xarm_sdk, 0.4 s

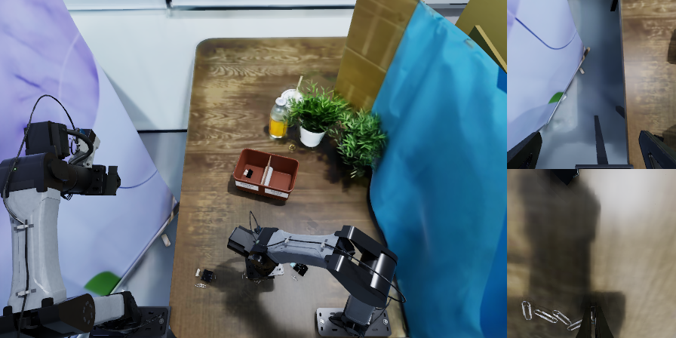R 133 -61 13, -1 0 -100, 14 -99 0, 5. L 274 352 312, 46 0 -89, 0 -100 0, 92. Camera -111 -20 965, 55 -1 -84, 0 -100 1
right.set_servo_cartesian([133.4, -60.7, 13.0, 180.0, 0.5, 7.9])
right.set_gripper_position(48)
left.set_servo_cartesian([274.2, 352.2, 312.1, -179.8, -27.2, -0.3])
left.set_gripper_position(848)

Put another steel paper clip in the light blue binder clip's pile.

right.set_servo_cartesian([139.8, -49.4, 53.9, 186.8, -4.2, 8.2])
right.set_gripper_position(0)
left.set_servo_cartesian([274.4, 352.0, 312.3, -179.8, -27.3, -0.3])
left.set_gripper_position(850)
